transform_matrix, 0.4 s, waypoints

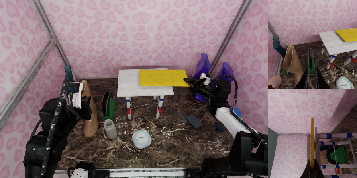R 417 -228 311, 72 70 -2, -4 1 -100, 5. L 229 256 416, 92 -19 -34, -20 -98 -1, 15. Camera -119 55 892, 64 1 -77, -1 -100 -2
right matrix: 0.696 -0.038 0.717 0.417 -0.717 0.006 0.697 -0.228 -0.031 -0.999 -0.023 0.311; gripper: 0.005
left matrix: 0.332 -0.203 0.921 0.229 -0.074 -0.979 -0.189 0.256 0.940 -0.005 -0.340 0.416; gripper: 0.015

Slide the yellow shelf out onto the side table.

right matrix: 0.721 -0.005 0.693 0.410 -0.693 0.002 0.721 -0.183 -0.005 -1.000 -0.002 0.321; gripper: 0.000
left matrix: 0.331 -0.204 0.921 0.229 -0.074 -0.979 -0.191 0.256 0.941 -0.005 -0.339 0.416
